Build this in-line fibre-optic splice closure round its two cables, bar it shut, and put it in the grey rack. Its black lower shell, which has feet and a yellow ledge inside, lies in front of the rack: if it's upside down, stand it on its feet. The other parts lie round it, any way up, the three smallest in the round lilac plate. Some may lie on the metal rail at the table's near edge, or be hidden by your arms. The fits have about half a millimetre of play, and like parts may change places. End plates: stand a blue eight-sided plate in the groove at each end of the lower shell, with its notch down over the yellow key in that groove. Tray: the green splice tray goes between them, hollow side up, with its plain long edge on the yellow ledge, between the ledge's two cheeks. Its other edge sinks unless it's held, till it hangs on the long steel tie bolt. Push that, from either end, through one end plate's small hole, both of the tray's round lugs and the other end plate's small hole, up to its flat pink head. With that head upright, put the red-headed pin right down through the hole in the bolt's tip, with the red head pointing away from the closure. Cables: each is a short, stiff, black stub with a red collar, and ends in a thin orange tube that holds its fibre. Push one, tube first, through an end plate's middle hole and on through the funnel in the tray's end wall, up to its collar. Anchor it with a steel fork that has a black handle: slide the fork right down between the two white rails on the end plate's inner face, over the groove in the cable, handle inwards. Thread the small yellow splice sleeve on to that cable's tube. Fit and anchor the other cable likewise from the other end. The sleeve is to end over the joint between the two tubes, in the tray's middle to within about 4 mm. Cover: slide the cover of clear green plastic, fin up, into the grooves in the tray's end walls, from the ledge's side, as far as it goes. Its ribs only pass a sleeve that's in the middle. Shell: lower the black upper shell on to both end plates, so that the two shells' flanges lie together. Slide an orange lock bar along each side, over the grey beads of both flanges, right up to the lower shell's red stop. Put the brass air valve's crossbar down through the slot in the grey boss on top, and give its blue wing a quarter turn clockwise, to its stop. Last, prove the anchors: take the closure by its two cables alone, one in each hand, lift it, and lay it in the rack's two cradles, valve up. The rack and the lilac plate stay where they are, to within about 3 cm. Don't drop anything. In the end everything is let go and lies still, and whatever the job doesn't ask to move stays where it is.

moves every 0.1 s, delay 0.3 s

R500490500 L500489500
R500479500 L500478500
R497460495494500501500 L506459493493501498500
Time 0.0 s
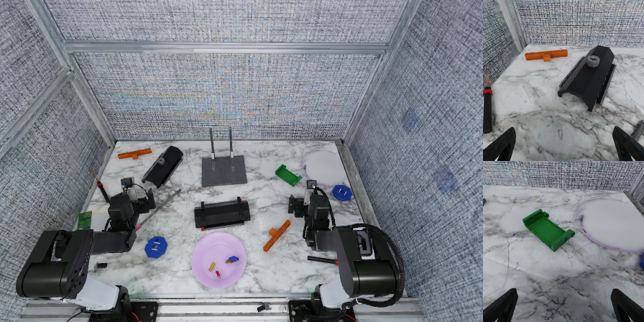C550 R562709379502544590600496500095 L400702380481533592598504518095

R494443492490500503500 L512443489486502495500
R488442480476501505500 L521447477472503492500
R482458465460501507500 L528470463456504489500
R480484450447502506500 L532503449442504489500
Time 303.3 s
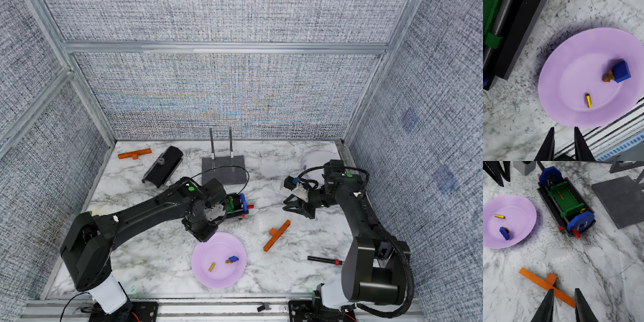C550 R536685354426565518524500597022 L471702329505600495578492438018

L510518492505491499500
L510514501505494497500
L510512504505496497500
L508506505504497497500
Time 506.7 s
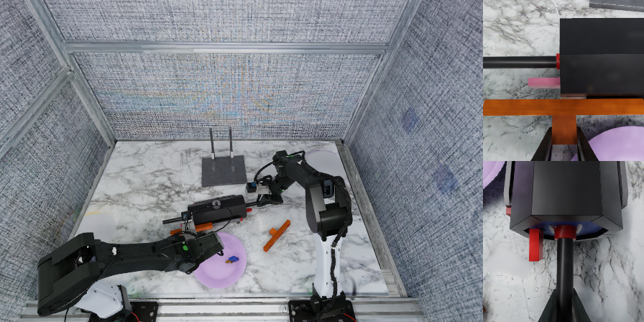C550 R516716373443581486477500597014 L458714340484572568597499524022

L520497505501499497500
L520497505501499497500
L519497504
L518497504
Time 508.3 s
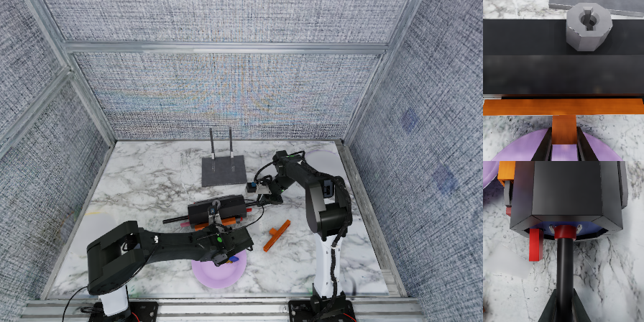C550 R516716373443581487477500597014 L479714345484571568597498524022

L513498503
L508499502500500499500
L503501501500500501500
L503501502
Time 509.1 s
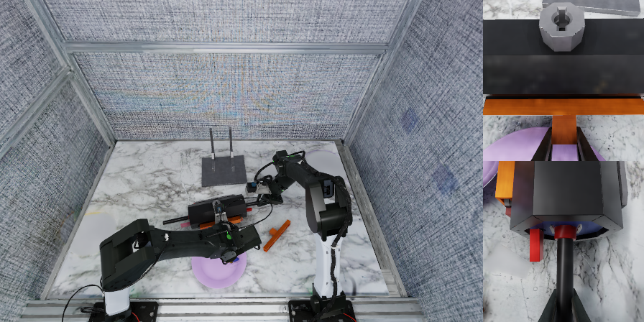C550 R516716373443581487477500597014 L483714346482572567597500526022

L503500502
L503501502
L503500502
L503500502
L503500502
L503501502
L503501502
L503501501
R501500500500500500529 L501500501500500500514
R501501500500500500529 L498500501500500500513
R502502500500500499522 L497501500500500501507
R505503504 L493504498
R512496507502501497500 L493494497498500503500
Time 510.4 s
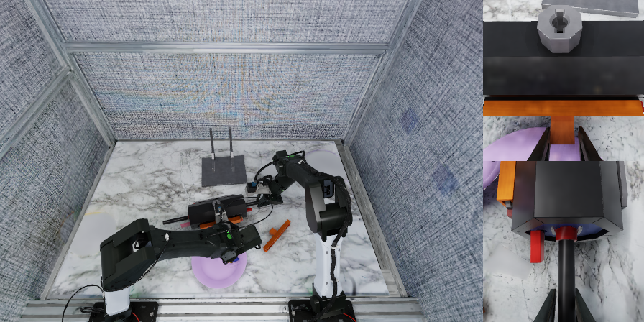C550 R515716373442580486477501597030 L484713347483571568597499526030

R518488509503501497500 L493483497498500503500
R526473508502505494500 L489469498494503506500
R533462505501509492500 L485458498490506508500
R535457495498521485500 L477461498481515514500
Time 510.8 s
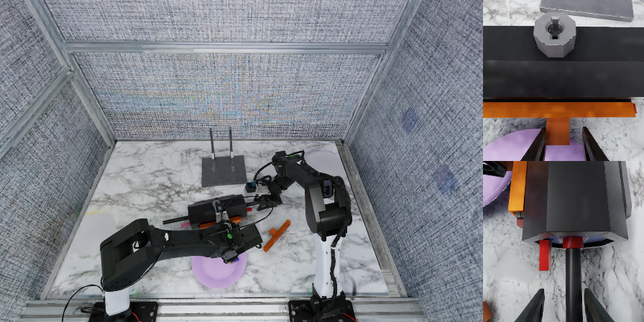C550 R514714371441579483476503597041 L484712347483571568597499526034

R534457487495530478500 L467471495471522520500
R530469479494538474500 L459487492464529524500
R527484474492543472500 L459497487459534524500
R525502472493547473500 L462500483457539520500
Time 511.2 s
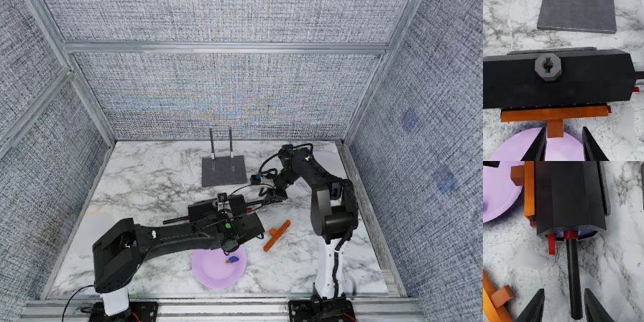C550 R519703371442581487486505599041 L485699349485574566598503519034

R525509477497549474500 L466498481457541514500
R526517481502549478500 L467497480458543507500
R524520487508548481500 L468497478459545502500
R522529495511538485500 L469496477462546494500
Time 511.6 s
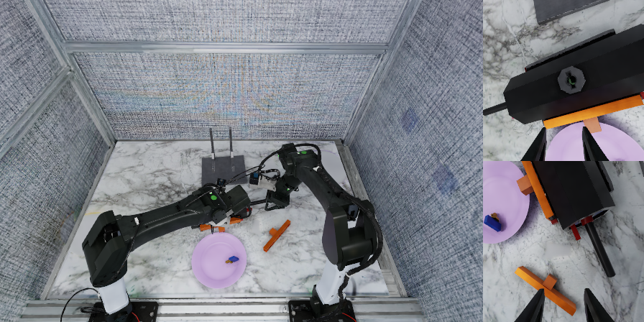C550 R523695358458590496522515596041 L474696352483588544596524488034

R519534503512528489500 L471494477464547487500
R515534516512519492500 L472492478469547479500
R512530522513513494500 L474489479474547472500
R509521527514509495500 L476487479482546465500
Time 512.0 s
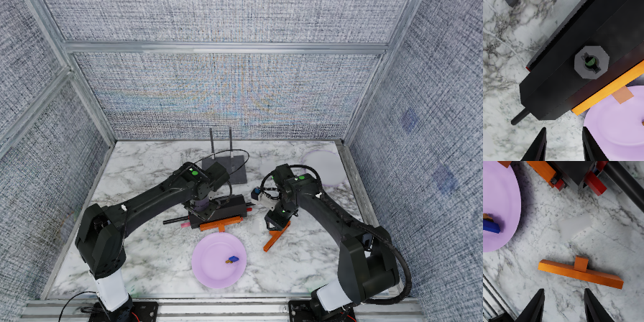C550 R526702344473596503556513582041 L464695353491598517584516448034

R508517526513506495500 L477486478489544460500
R508510525512505495500 L478486477498541456500
R508507523510504495500 L479486479504538454500
R509505521509504495500 L480484483513532454500
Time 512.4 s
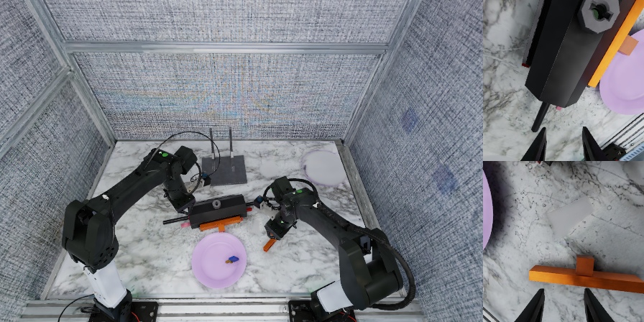C550 R528711342476597507564510576041 L451693355514599496559488420034

R510506519508504494500 L481482487521527454500
R510506518508504494500 L480480489525519458500
R510506517508504494500 L480477493529513462500
R511506517507504494500 L482477496524505471500
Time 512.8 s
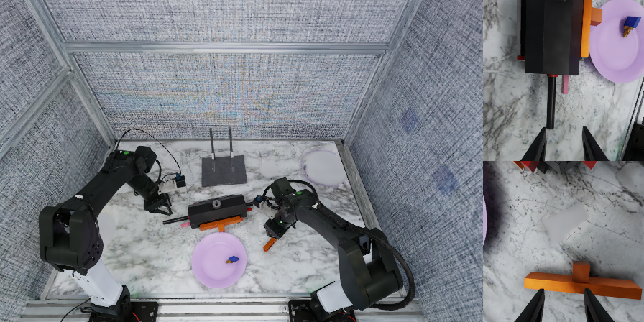C550 R527712344476596510565509576041 L437693353544589491527477406034

R511506516507504494500 L484477497518499478500
R511506516507504494500 L491479497511497483500
R511506516507504494500 L496481495507496486500
R511506516507504494500 L501484493503496488500
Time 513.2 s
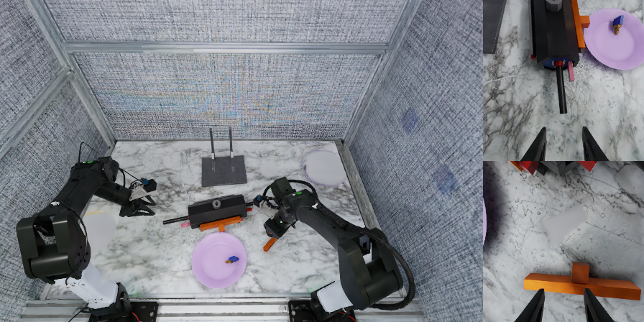C550 R527712344475596510565508576041 L424690354565576505516494401034

R511506516507504494500 L503484492501496488500
R510505515506503494500 L507485492501497488500
R508503513505503496500 L509486492500498488500
R506501509504502497500 L512486491500499489500
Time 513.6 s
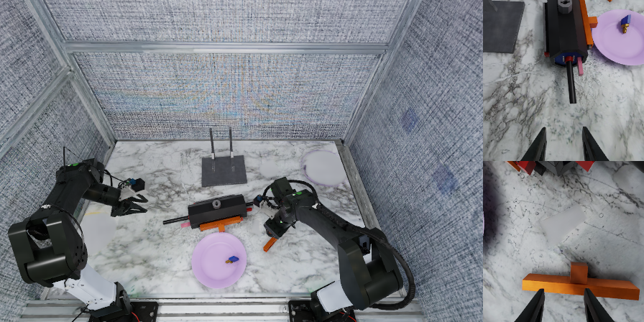C550 R528712345476597511565507576041 L419688355567573513519501402034

R505500507503501498500 L512486491500499489500
R504500505503501498500 L512487491500499489500
R504500505502501498500 L512487491500499489500
R504500504 L512487491499499489500
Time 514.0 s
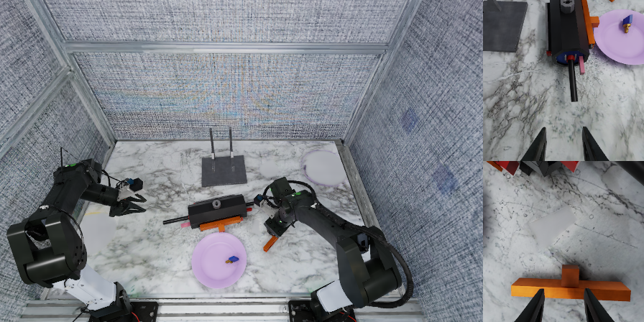C550 R529713347479597514566503575041 L418688355567573514519501402034

R504500504 L512487491499499489500
R504500504 L512487491499499489500
R504500504 L512487491499499489500
R504500504 L512487491499499489500
R504500504 L511487492500499490500
R504500504 L509490494500499491500
R504500504 L507494496500499493500
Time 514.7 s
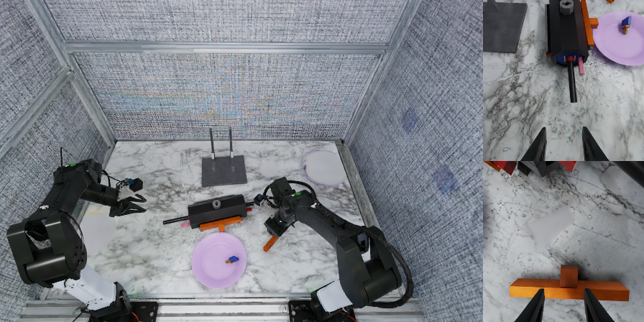C550 R529713347480597515566502575041 L418688355568572514519501402034

R502500503 L505497498499499494500
R502500502 L504498498499499495500
R501500502 L504498498499499496500
L504499498499499496500
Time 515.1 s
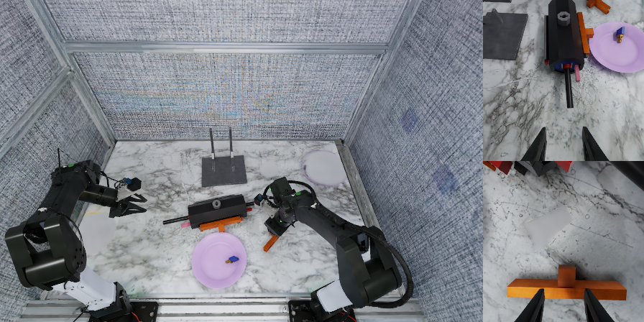C550 R529713348481597516566501575041 L420685353571569515520501402034

L504499499500499496500
L504499499500499496500
L504498499500499496500
L504498500500499496500
L504498500500499496500
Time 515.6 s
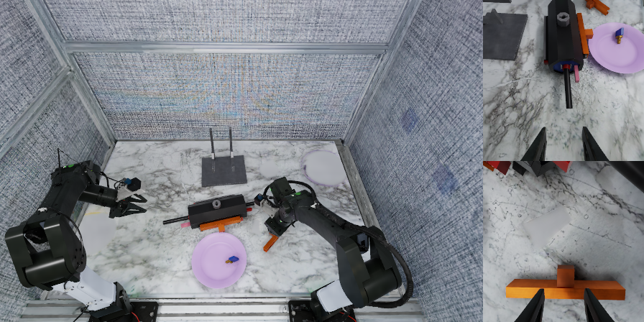C550 R529713348481597516567501575041 L420685353572568514520500402034

L503498500500499496500
L503498500500499496500
L503498500500499496500
R500505500 L504498500500499496500
R500510500 L504498500500499496500
R501516499 L503498499500499497500
R501519498 L503499499
R501518499 L502499499
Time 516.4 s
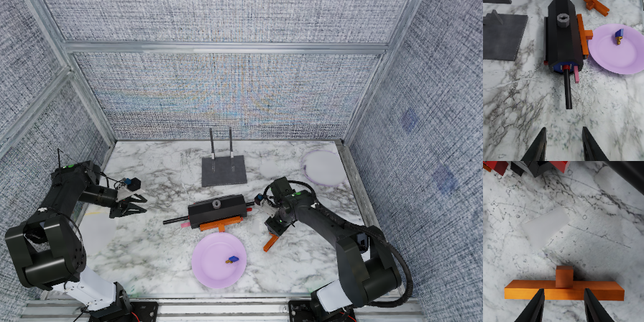C550 R529714348481597517567500574041 L420685353572568515520500402034

R500516501 L502499499
R499513502 L502499500
R499510502 L502499500
R499506501 L502499500
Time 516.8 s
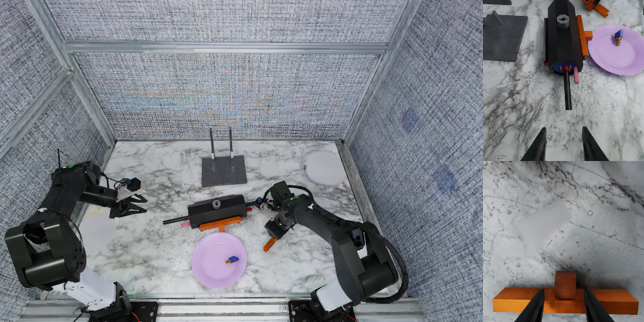C550 R530719347482597515567501574041 L420685353572567515520500402034

R499503500 L502499500
R500502499 L502499500
R500502498 L502499500
R501503497
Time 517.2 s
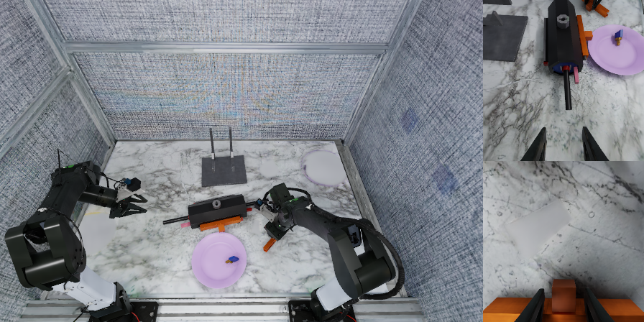C550 R530722348481597516567500574041 L420685353572567515520500402034

R501502497
R501502497
R501502497
R501502497
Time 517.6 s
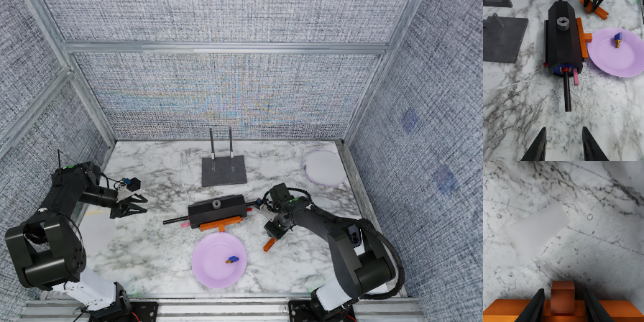C550 R530722349481597517567500574041 L421685353573566515520500402034

R501502497
R501502497
R500501498
hold
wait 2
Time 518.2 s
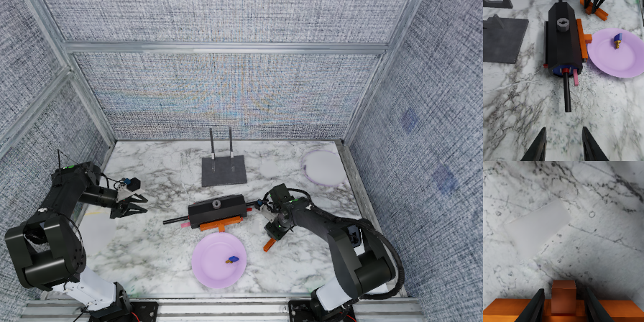C550 R530722348481597517567500574041 L421685353574566515520500402034

R500500499500500500460
R500500499500500500460
R500500499500500500480
R500500499500500500480
R500500500500500500480
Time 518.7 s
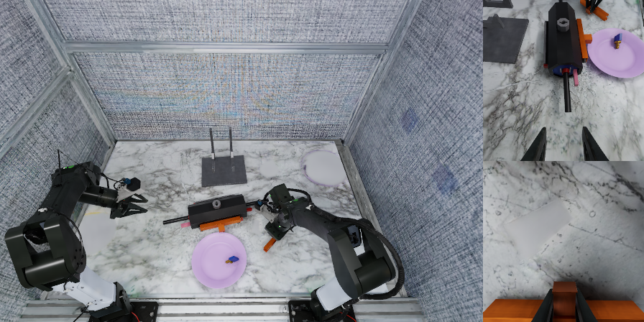C550 R530722348481597516567500574022 L421685353574566515521499402034

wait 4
R500489499 L503509499
R500477499 L506518499499499502500
R499458508500503500490 L510532499499495504500
R496438520502506501490 L512540502500491506500
R494430543504514502490 L515543505501494507500
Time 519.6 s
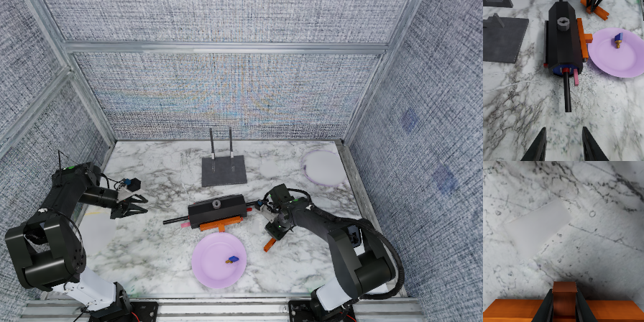C550 R530722348481597516567501574022 L421686352574566515521499402034

R496433553503521501490 L515541512503497507500
R498452560500527501490 L513535517504500506500
R499470563497530500490 L512530516503501505500
R498488566497531500490 L509524515502501504500
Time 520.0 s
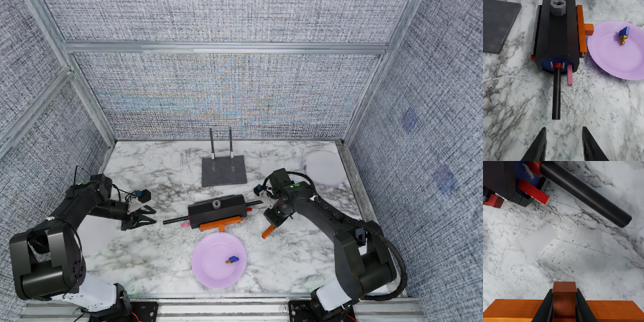C550 R528705357481596521572499570022 L427698349572567517526496404034

R495495570499532501490 L507522512501500504500
R492506566501528502490 L505518509500500504500
R489515560501525502490 L504516507500500504500
R488524543501517501490 L502514506499500504500
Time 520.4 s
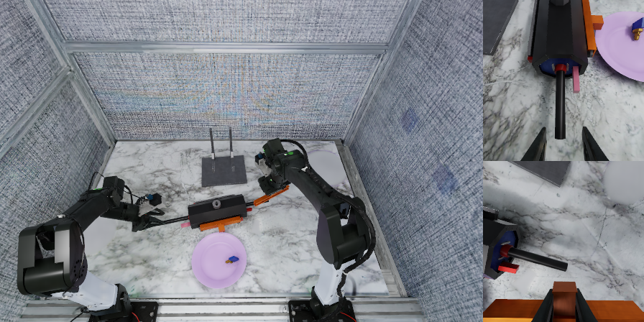C550 R525697380486596526588499548022 L431704352571568518525499403034

R485529530501510501490 L500513504499500503500
R484523511502505500490 L499511503498500503500
R480512502504502501490 L499511502498500503500
R479503497505501501490 L499510502498500503500
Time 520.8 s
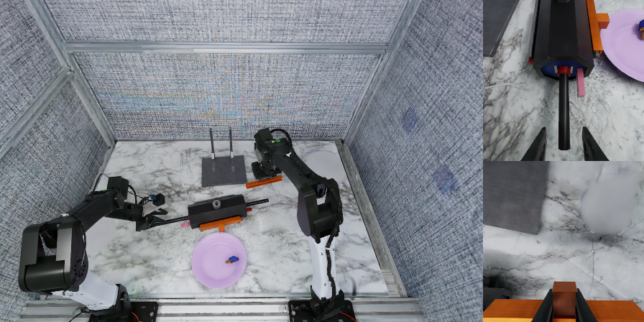C550 R521705398492596527596500528022 L433706353571568519525501403034

R482499495505501501490 L499510502498500503500
R488491501506501502490 L499510501498500503500
R493485506506502502490 L499510501498501503500
R495480509507501502490 L499510501498501503500
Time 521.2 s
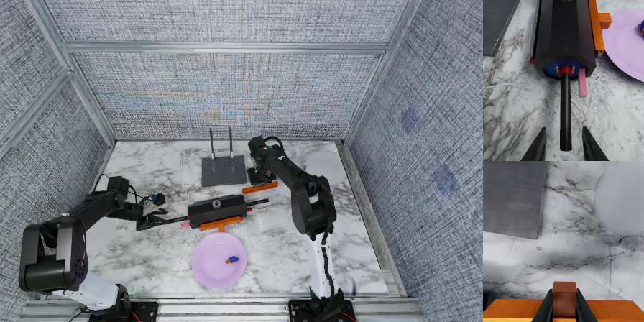C550 R517714396493597525597500526022 L433707353570568519526501403034

R496479508507501502490 L499510501498501503500
R496479508507501502490 L499510501498501503500
R496480507506501502490 L499510501498501503500
R496480507506501501490 L499510501498501503500
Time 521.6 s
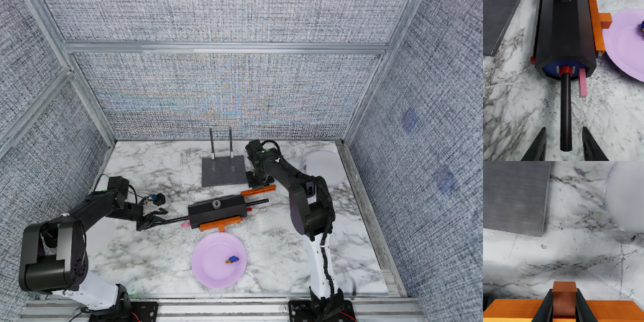C550 R516716395494597524597500526022 L433707354570568520526501403034

R496480507506501501490 L499508501499501503500
R496480507506500501490 L500504502
R496480506506500502490 L500501502
R496480506506500502490
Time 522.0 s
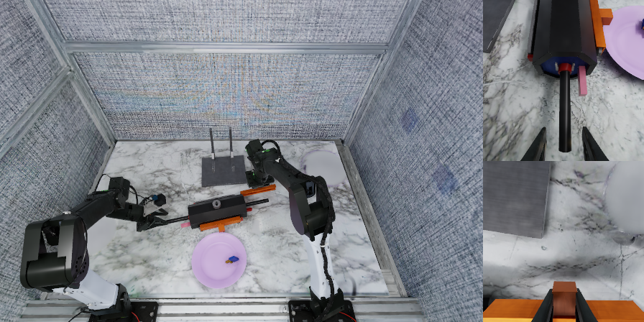C550 R516716395493597525597500525022 L433708353570569518526499403034

R496480506506500502490
R496480506506500502490
R496480506506500502490
R496481505505500501490
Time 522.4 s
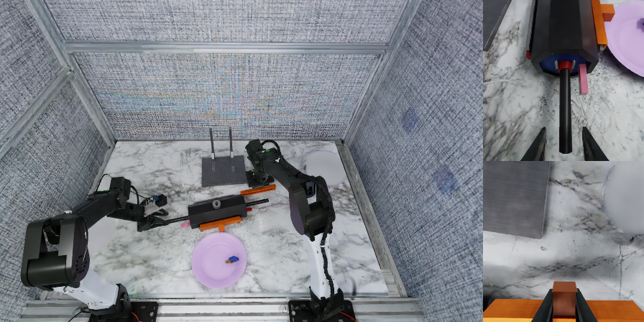C550 R516716395494597525597500525022 L433709353569570517525499403034

R497485504504500501490
R497492503
R497496502
R497497502
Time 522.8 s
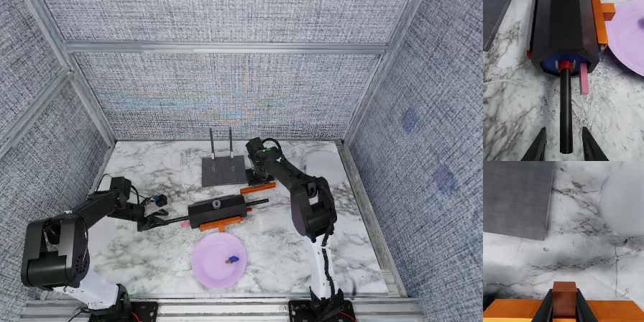C550 R516712396493596528597500525022 L433709354569570518525500403034

R497497502
R497496502
R497497502
R497496502
R498496503
R498497503
R498497503
R498497503
R498497503
R498497503
R498496503
R498497502
R498498501
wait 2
